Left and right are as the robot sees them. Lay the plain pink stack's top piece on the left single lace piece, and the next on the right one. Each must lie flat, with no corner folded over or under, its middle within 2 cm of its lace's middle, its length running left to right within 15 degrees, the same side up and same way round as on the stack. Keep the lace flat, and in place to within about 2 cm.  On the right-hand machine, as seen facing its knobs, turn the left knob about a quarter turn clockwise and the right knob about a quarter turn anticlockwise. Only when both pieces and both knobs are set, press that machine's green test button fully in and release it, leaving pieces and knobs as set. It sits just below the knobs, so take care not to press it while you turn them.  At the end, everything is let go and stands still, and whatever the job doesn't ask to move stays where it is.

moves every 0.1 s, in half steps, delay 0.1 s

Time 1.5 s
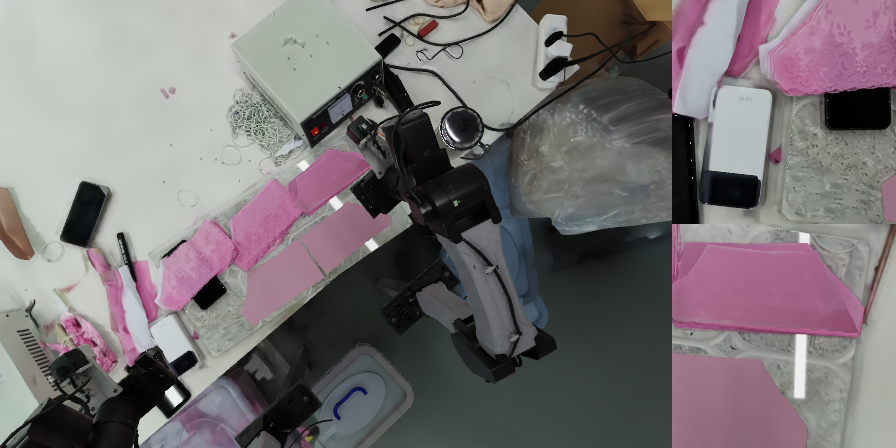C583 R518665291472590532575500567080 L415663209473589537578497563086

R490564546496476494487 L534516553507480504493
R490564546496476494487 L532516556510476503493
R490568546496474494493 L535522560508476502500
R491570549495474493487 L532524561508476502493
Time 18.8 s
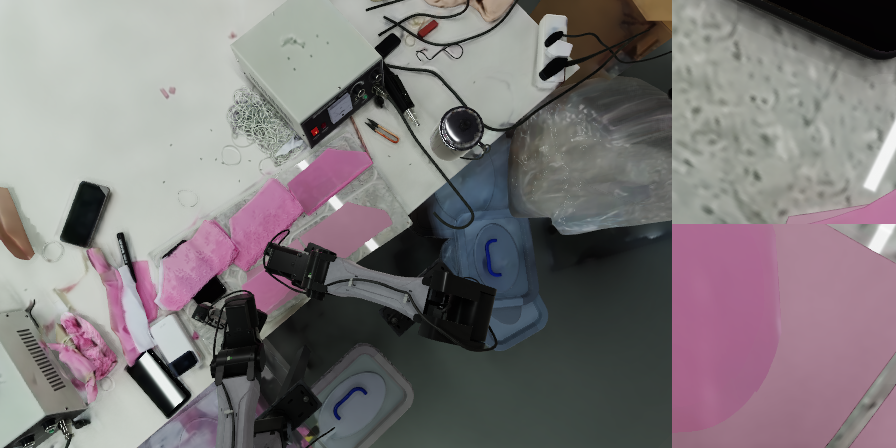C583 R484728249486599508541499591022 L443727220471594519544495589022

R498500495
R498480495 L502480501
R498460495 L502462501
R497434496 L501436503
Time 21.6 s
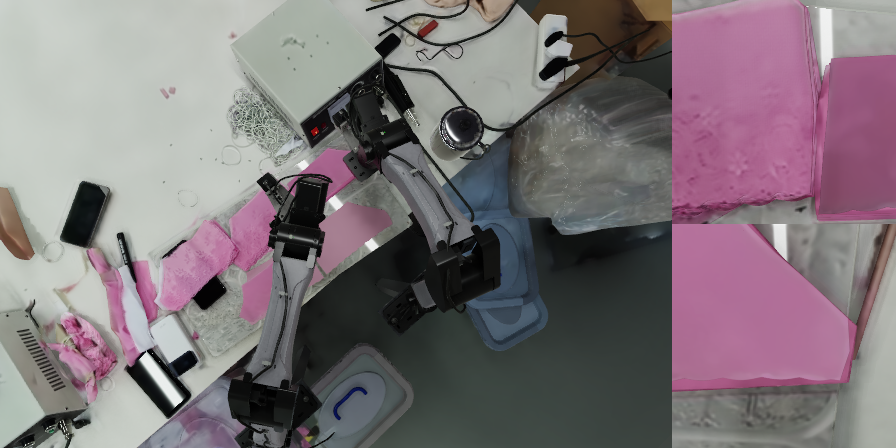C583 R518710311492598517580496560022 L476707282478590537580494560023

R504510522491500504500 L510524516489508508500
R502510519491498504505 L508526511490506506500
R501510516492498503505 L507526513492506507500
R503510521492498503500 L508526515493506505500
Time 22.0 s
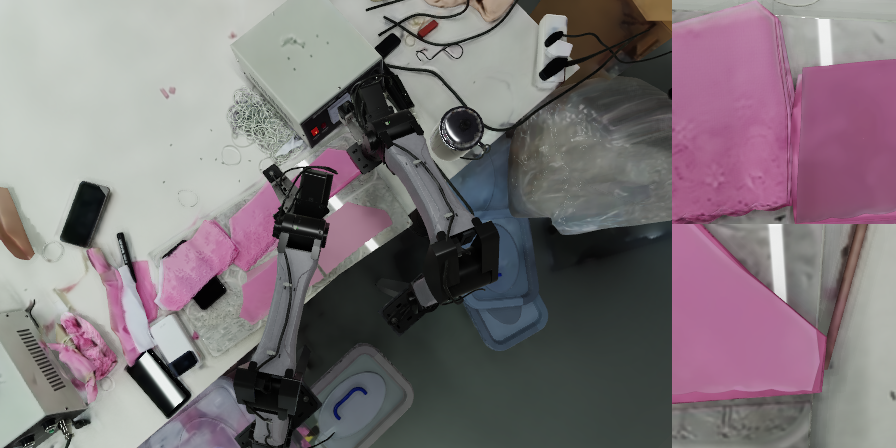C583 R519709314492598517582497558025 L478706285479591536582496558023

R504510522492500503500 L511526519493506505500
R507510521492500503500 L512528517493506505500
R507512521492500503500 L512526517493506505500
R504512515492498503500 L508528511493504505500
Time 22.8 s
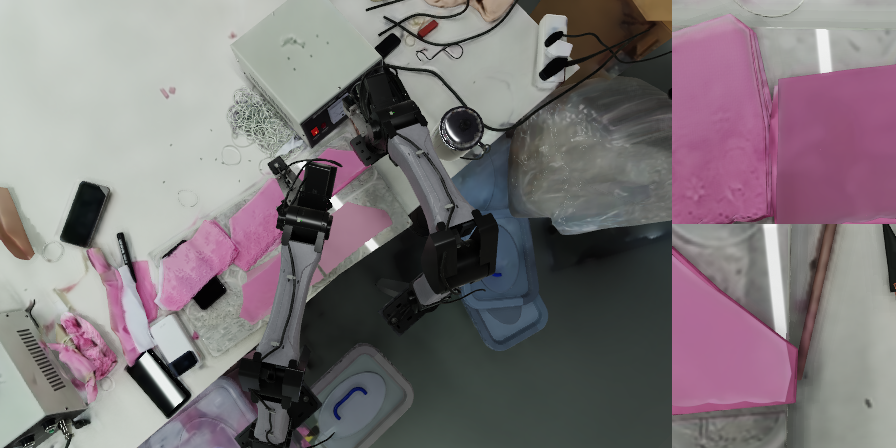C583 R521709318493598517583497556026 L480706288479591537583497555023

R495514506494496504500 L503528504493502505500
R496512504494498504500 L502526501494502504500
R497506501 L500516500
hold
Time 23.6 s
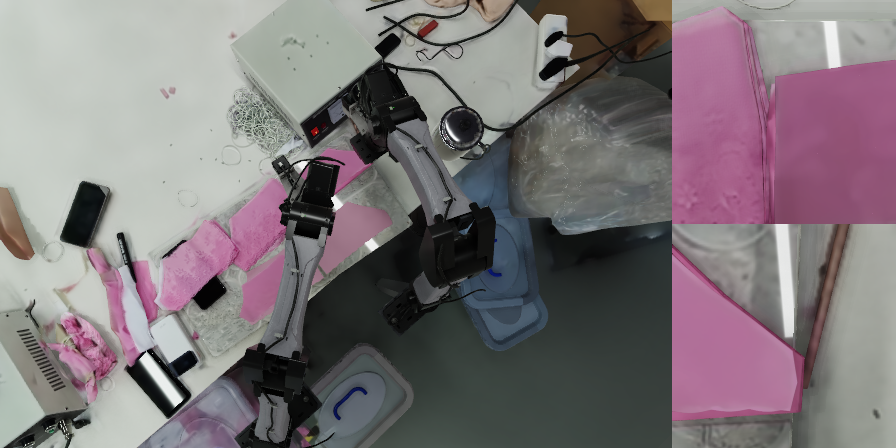C583 R521711319490599513582500557026 L480710289478591535584500554023

R500518500 L499514502
R500534500 L500532500
R500556500 L498556499
R500572500 L498568499
R497562505 L501548507
R496554512 L502536514508500497500
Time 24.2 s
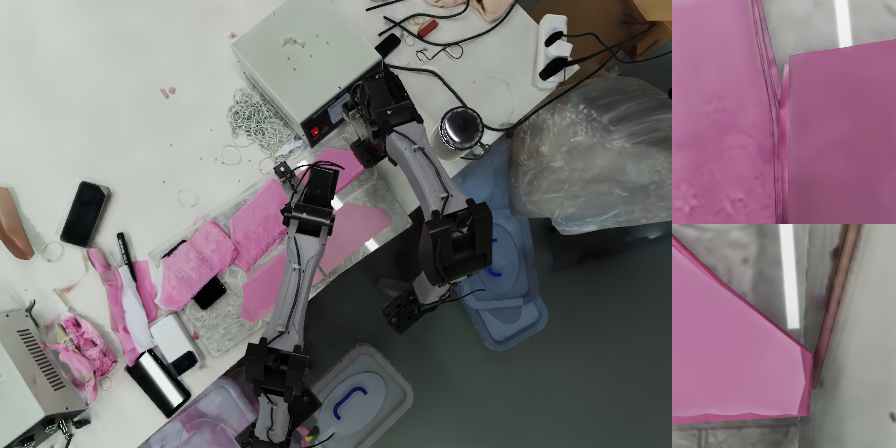C583 R521717317491599510582501557026 L480718287477592531584504554023

R495544513506500501500 L503530517510500498500
R497544510506500501500 L503536513507500499500
R498538508 L503530508
R499536506 L503528508
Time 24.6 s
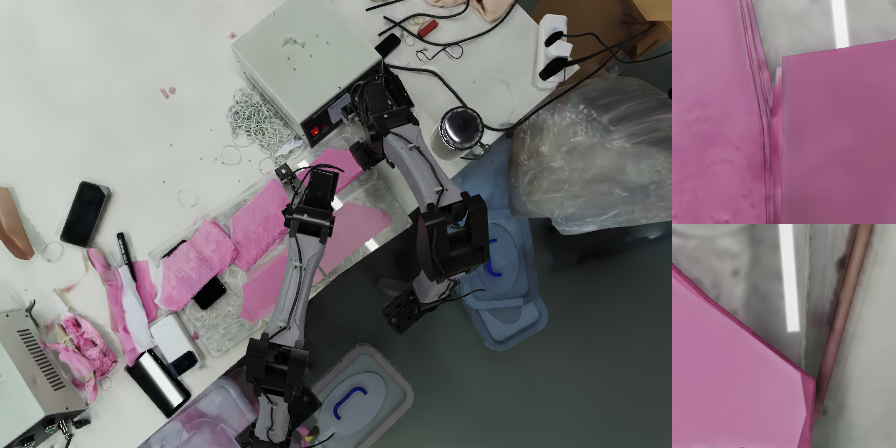C583 R521723317491599511582501557026 L480722288477592533584502554023

R499532506 L502530505
R500534504 L501532503
R499534502 L501534503
R500534504 L503534504
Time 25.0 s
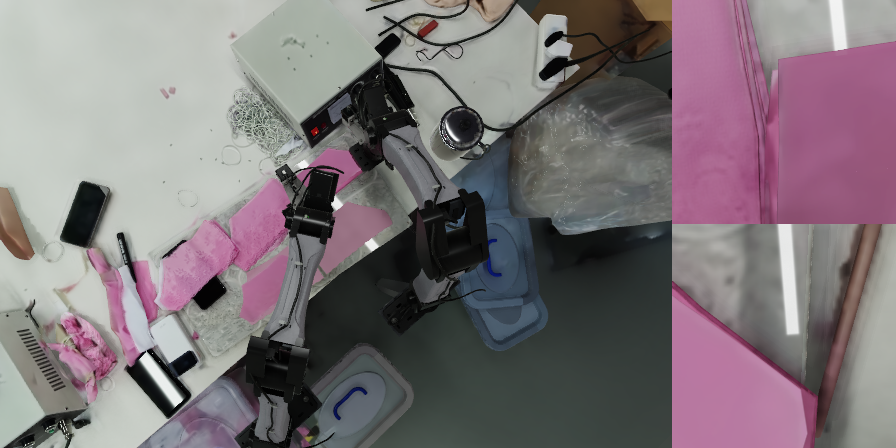C583 R521725318491599511582501557026 L480724288477591533584502554023

R500534504 L503534504
R501528503 L501530503
R500522500 L502526501
R500518500 L502520501
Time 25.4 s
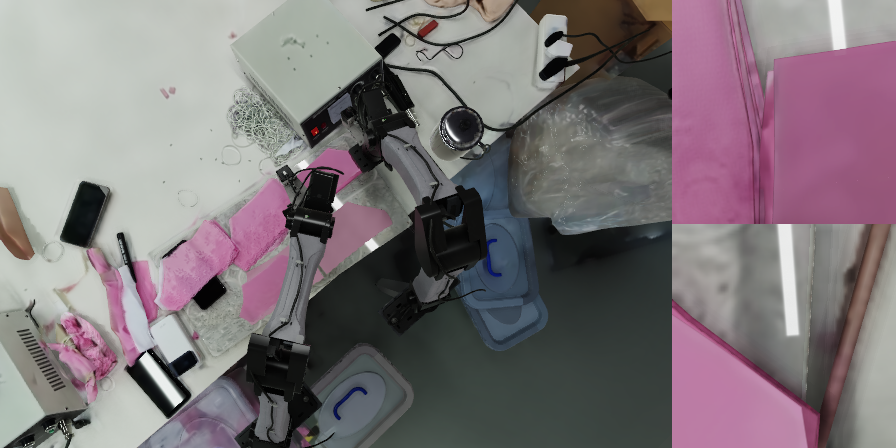C583 R521727318491599511582501557026 L480726288477591534584501554023

R502516501 L502520501
R500516500 L502518501
R501518498 L500518500
R500514500 L501516498
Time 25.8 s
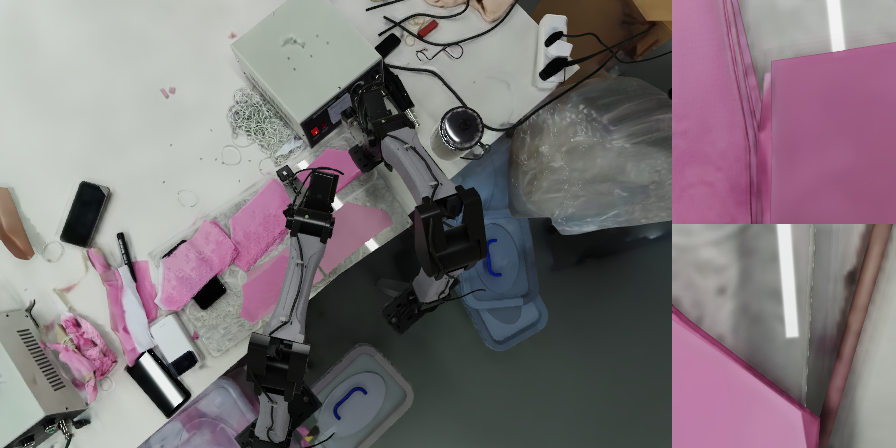C583 R521728318491599512582501557026 L480727288477591534584501554023

R501508503 L500510500
R500502504 L502504501
hold
hold
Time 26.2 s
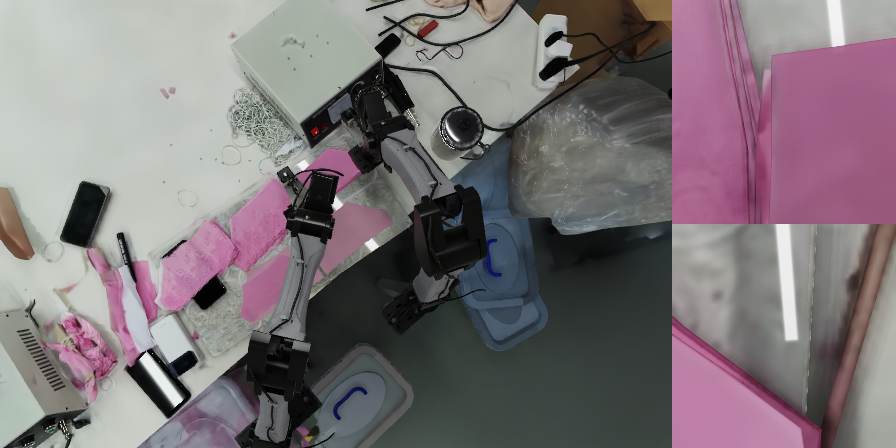C583 R521729318490599513582501557026 L480729288477591534584501554023

hold
hold
hold
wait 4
R501500498500500500473 L500498500500500500477
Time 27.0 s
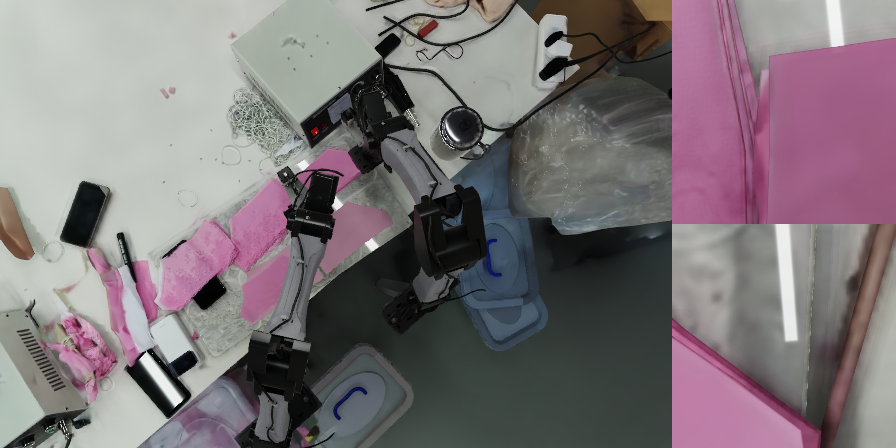C583 R521729318490599513582500557026 L480729288477591534584501554023

R501500498500500500473 L500498500500500500477
R501500498500500500491 L500498500500498500492
R501500498500500500492 L498498499500498500491
R501500498500500500492 L498498499500498500491
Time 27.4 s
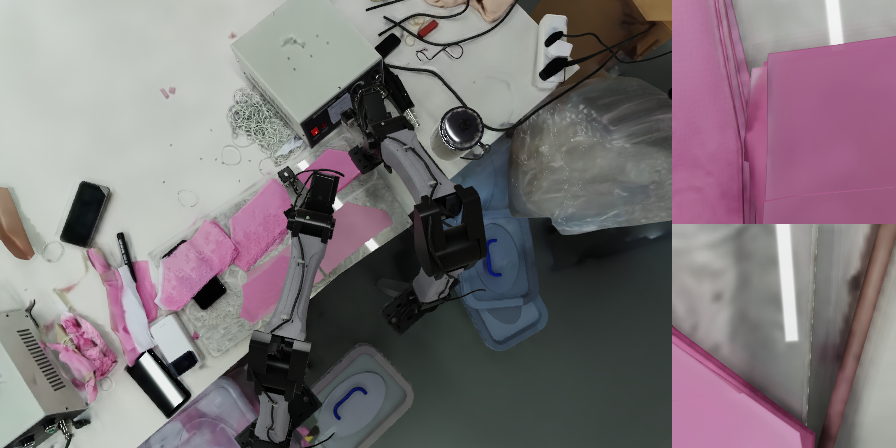C583 R521729318490599513582501557009 L480729289477591535584501554009

R501500498498500499492
R503482499 L498482499
R502464501 L498468499
R501448503 L498452499
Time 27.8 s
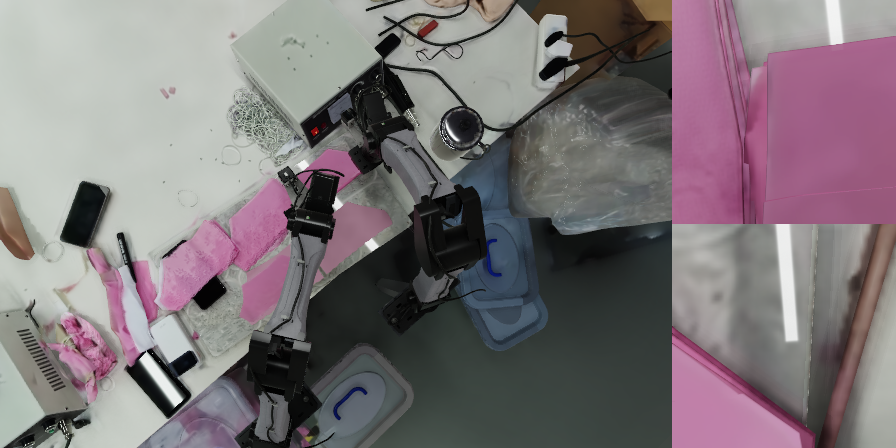C583 R521729318490599513582501557009 L480729288477591534584501554009

R502432505 L497436501
R502440505 L498444504
R501452503 L497456501
R503462499 L497464501
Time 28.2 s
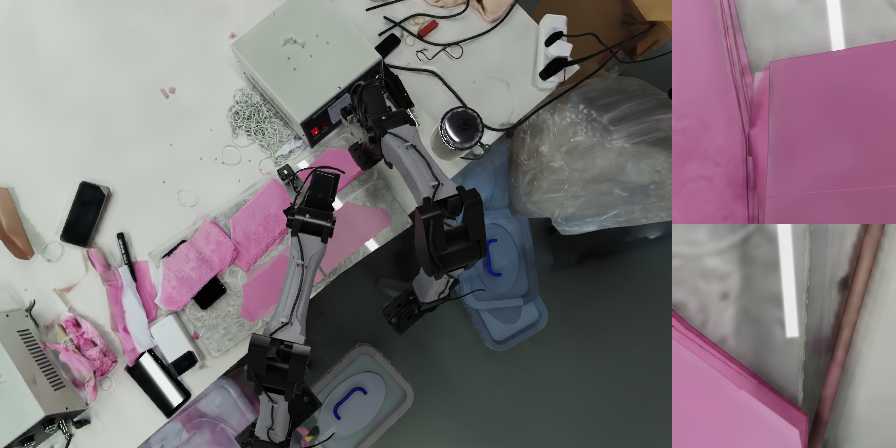C583 R521726319491599511582501557009 L480725289477591534584502554009

R502464501 L497466501
R500464504506500501492 L498466504
R501464507508500502492 L498466504
R500464509508500502492 L497468505
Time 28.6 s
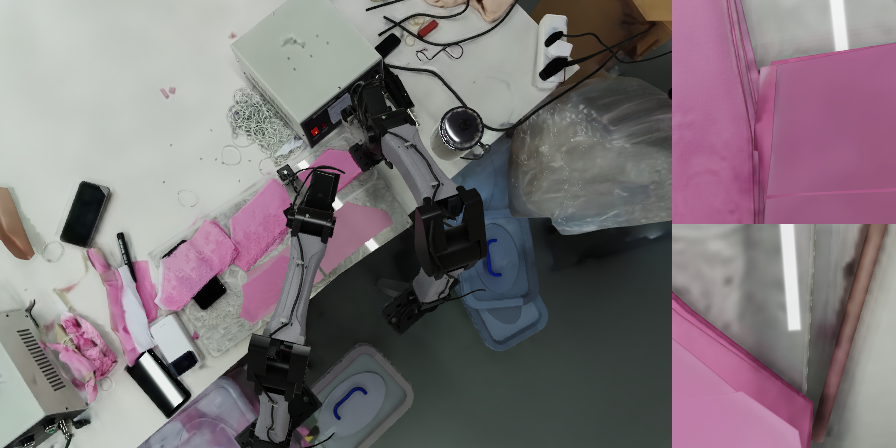C583 R521725318491599510582502557009 L480725288477592533584502554009

R498468508507500504492 L498472504
R499480506 L498476504
R502494501 L499480502
L499482502
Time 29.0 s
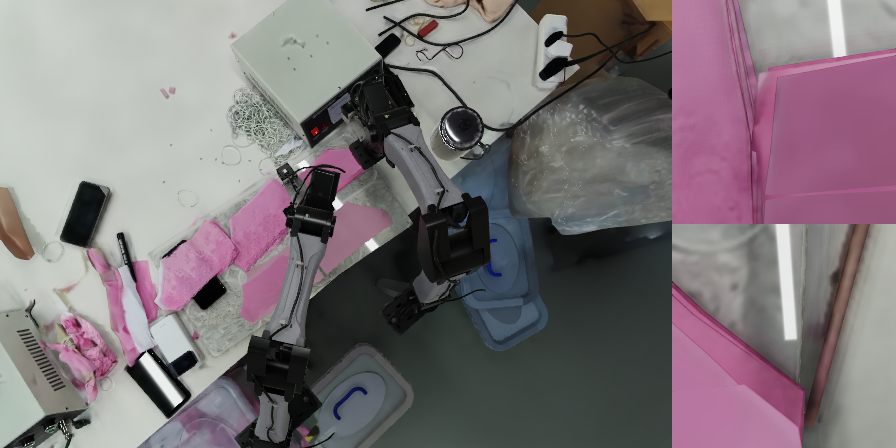C583 R521721319490599513582501557009 L480722289477591534584501554009

R501504503 L500488500
L498496499
hold
L499504497
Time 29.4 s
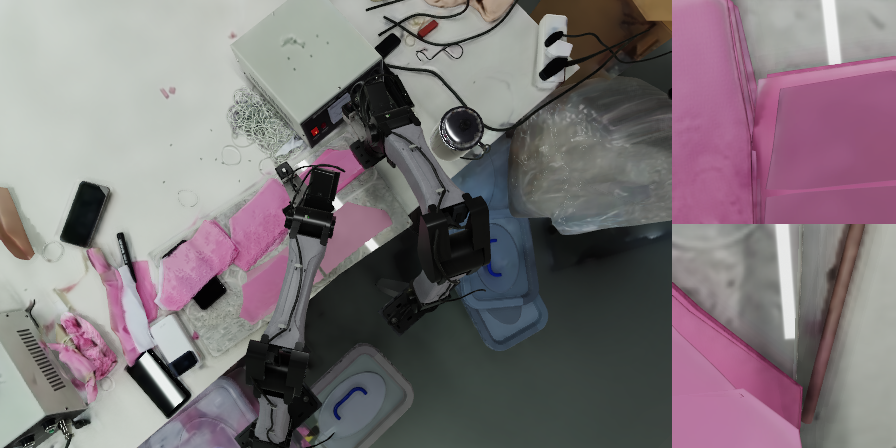C583 R521721319490599513582501557009 L480720289477591535584500554009

L499504497
L499506497
L499504497
L499504497
L499504497
L498504499
L498504499
R504502479498498499492 L504502479
R507500459498496499492 L509500460
R515496429498494499492 L512496437500502500491
R522486417504494497492 L515490429
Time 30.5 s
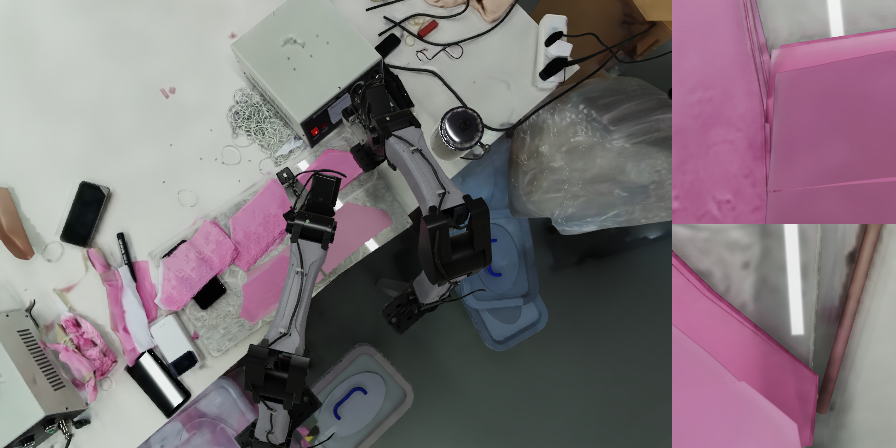C583 R521722315489599510582503558009 L481721284477591533584502554009

R515482440505494498492 L511490452
R512484441507496499492 L510492454
R513492435 L507498445
R512500437 L506506452
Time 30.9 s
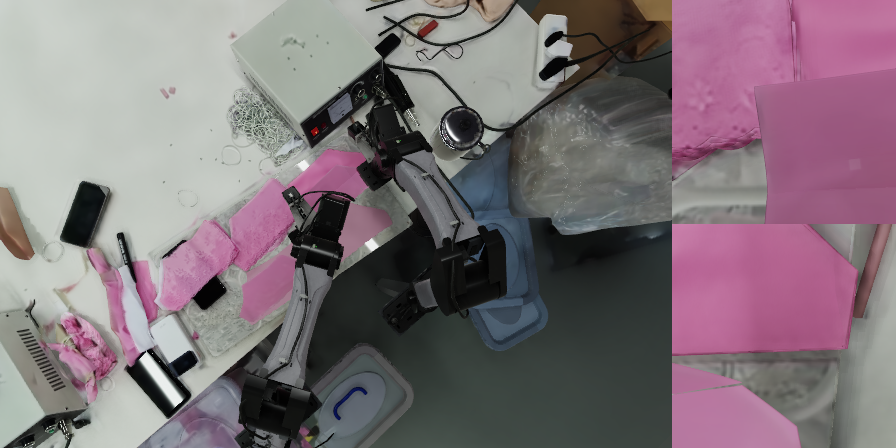C583 R525719304488599511580503559009 L484718273478591534585500552009

R513494439 L507500445
R515494431502502496492 L510498440
R514500437 L504502448
R517506444 L506508456501498503491
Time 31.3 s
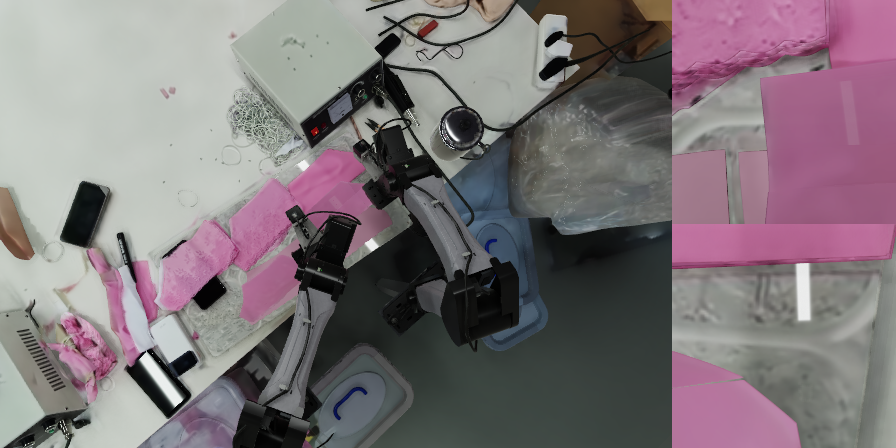C583 R527717294487598512580503560009 L487717263479591535585500552009

R522516448500504496492 L511520461
R528532445496504494492 L515538461
R524532456 L517540466
R520524474 L513530484
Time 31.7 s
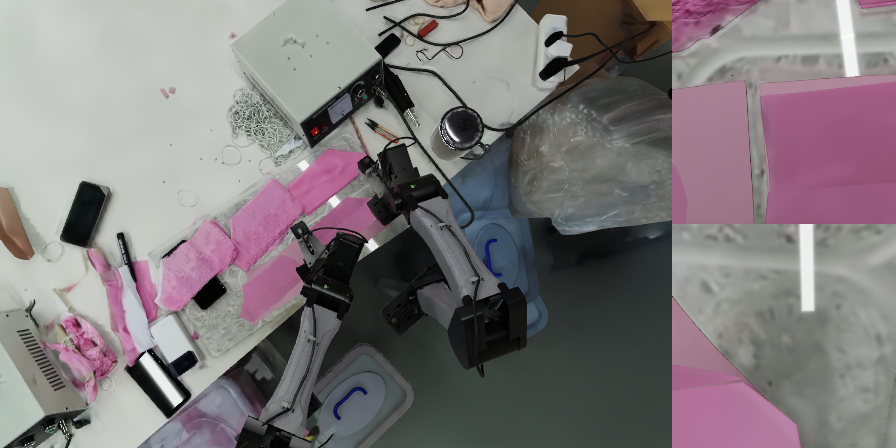C583 R529719285488599511580503560009 L489719255478592534586501552009

R516526486 L510524494
R514524494506502496492 L508522502505498498491
R512526495506500496492 L507524499
R511520496506500496492 L507524499
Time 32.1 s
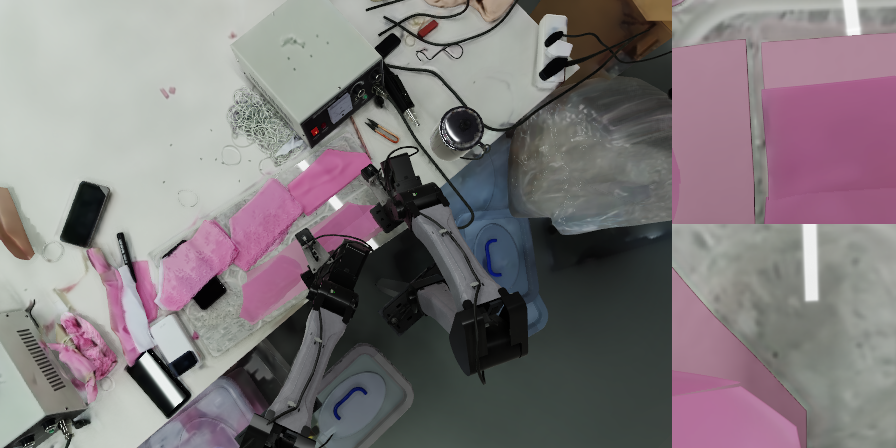C583 R531723282488599510581504559009 L490722252477592533585502552009

R510518498506500496492 L507522499
R510520498506500496492 L506522501
R510522498 L506524501
R510520498 L506526501
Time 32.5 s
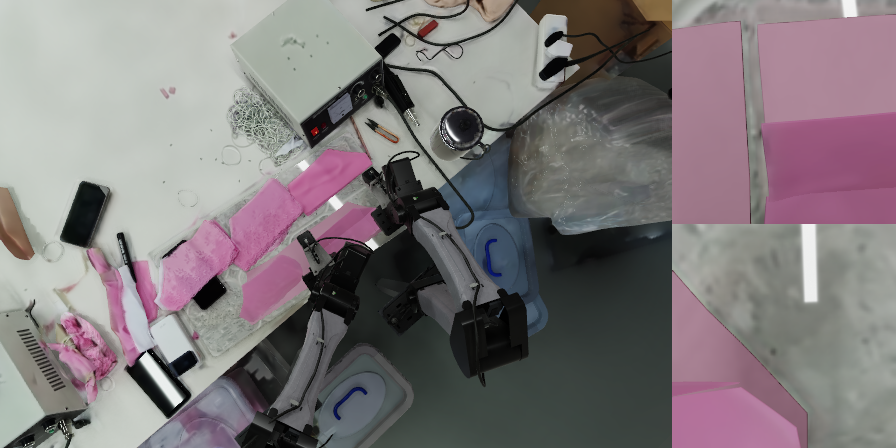C583 R532725281488599510581503559009 L491724251478592533585502552009

R509514500 L505522503
R508510502 L502518505
R506508501 L502516505
R506506501 L500516504
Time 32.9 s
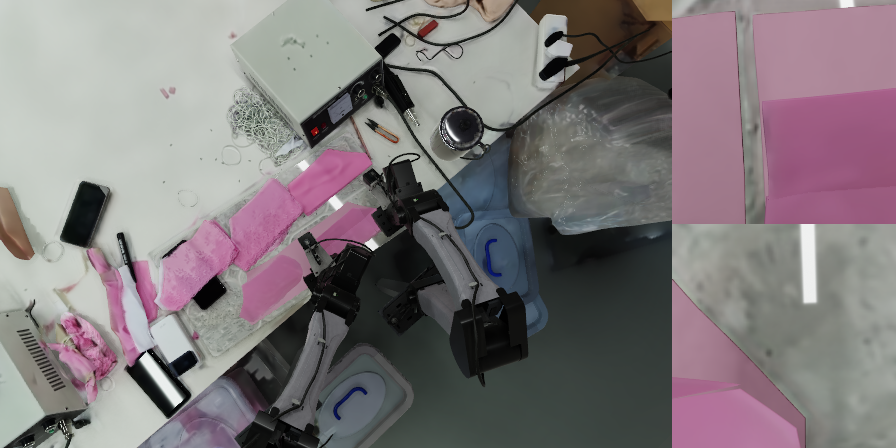C583 R532727281488599511581503559009 L492725251478591534585501552009

R507508499 L501516503
R507508499 L501516503
R507506499 L501514503
R504502500 L501512503
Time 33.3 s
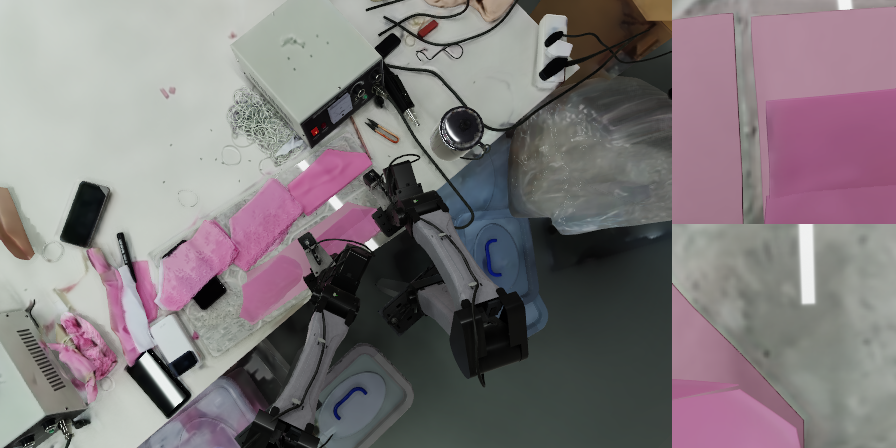C583 R533728281489599512581502559009 L492726251478591535585500553009

L500510500
L498512499
L499512497
L499510497
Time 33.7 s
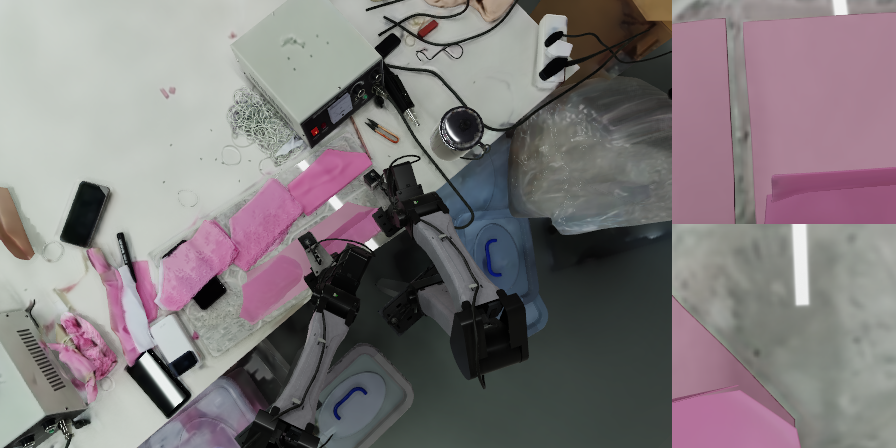C583 R533727281490599513581501559009 L492726252479591536585499552009

L497508496
L497504496
hold
hold
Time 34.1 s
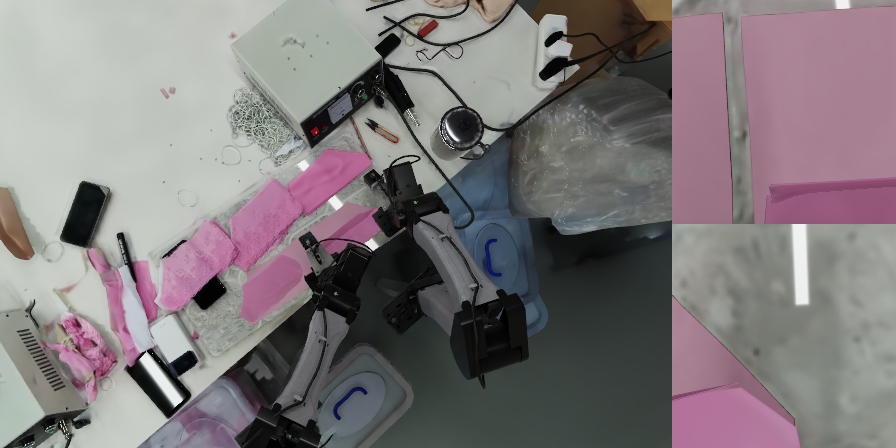C583 R533727281490599513581501559009 L492727252478591535585500552009

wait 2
R500500500497504501492
R500500500497508501492
R500500500498510499492
R500500500500512500492
R502500501500510500492
R502500501500508500492
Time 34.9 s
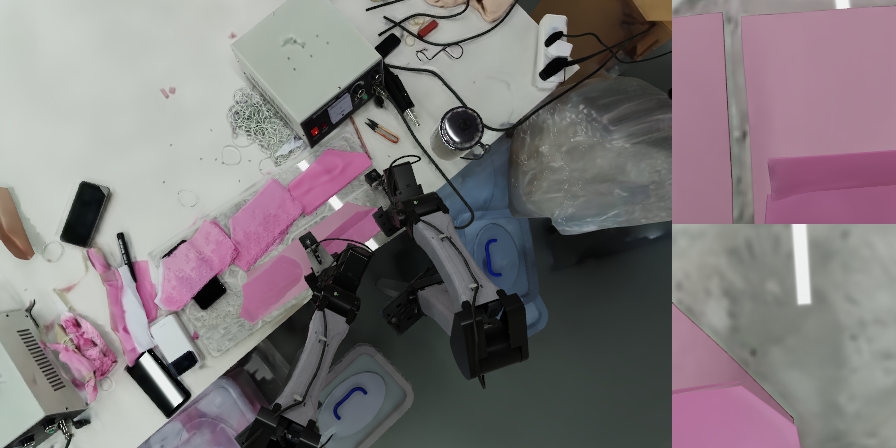C583 R533728281490599513582501557009 L492727252478591535585500552009

R502500501500506500492
hold
hold
hold
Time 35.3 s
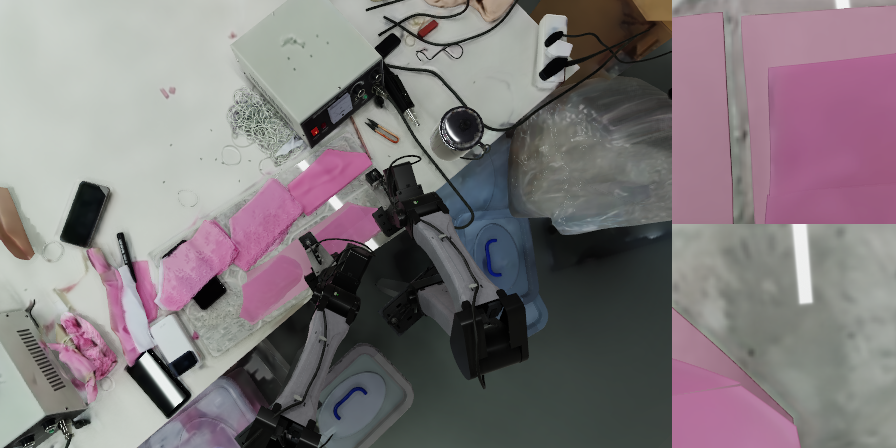C583 R533728281490599513583501555009 L492727252478591535585500552009

hold
hold
hold
hold
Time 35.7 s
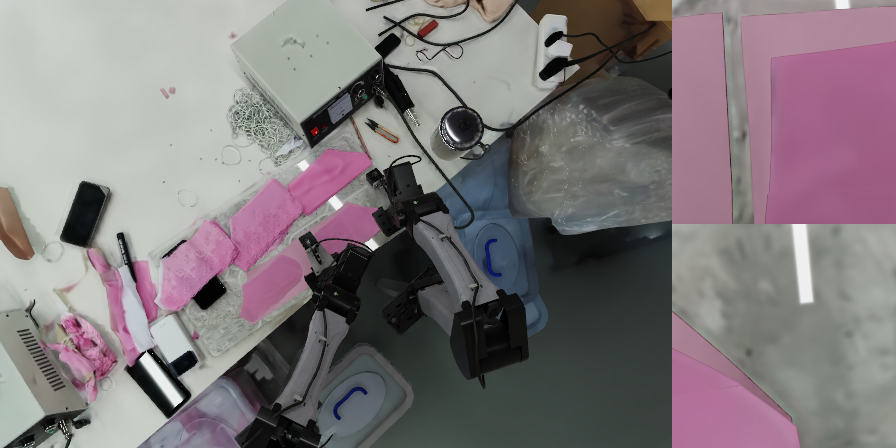C583 R533728281490599513584501554009 L492727252478591535585500552009

hold
hold
hold
hold
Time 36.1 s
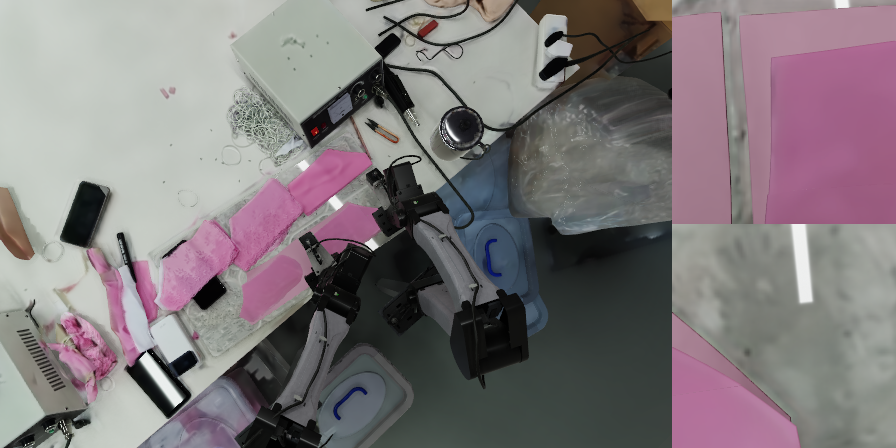C583 R534728281490599513584501554009 L492727252478591535585500552009

hold
hold
R500500500500500500515 L500500500500500500514
R500500500500500500515 L500500500500500500515
R500500500500500500512 L500500500500500500512
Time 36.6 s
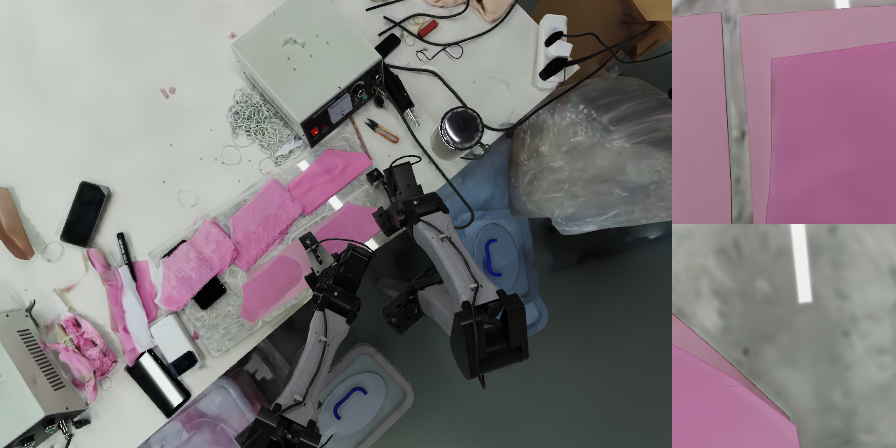C583 R534728281491599513584500554016 L492727252478591536585500552016

R495500497 L504498502
R493500496 L505500503
R493500496 L505500503
R493478496 L505478503
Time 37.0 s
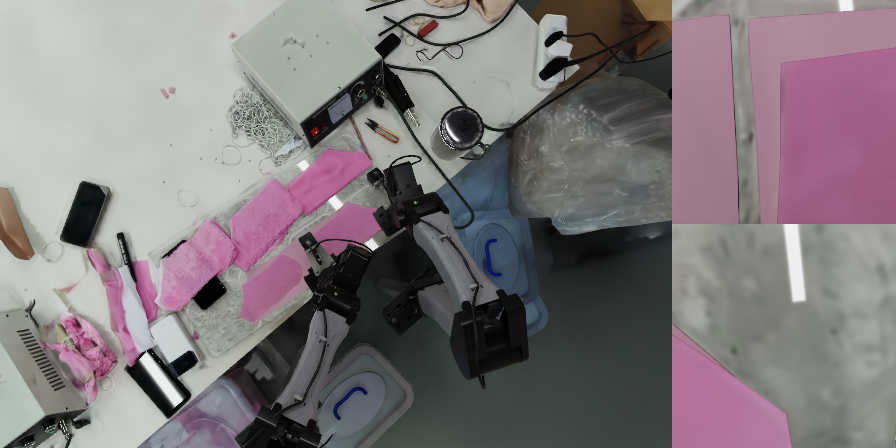C583 R534728281492599514584499554022 L491727252477591535585501553023

R495458497 L505456503
R495430502 L504428502
R495408506 L505402507504500496500
R494424517504498509500 L484400492505500494500
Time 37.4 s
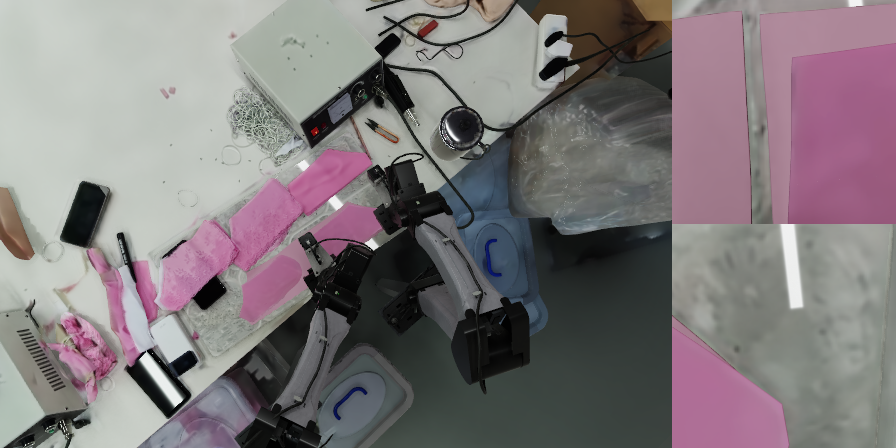C583 R534722283491598517584498554022 L491725251476591533585504553023

R495450522509498513500 L459404475507500495500
R495476513507496513500 L455422470504500496500
R493482532513494518500 L441442461
R486482549520490522500 L437460452
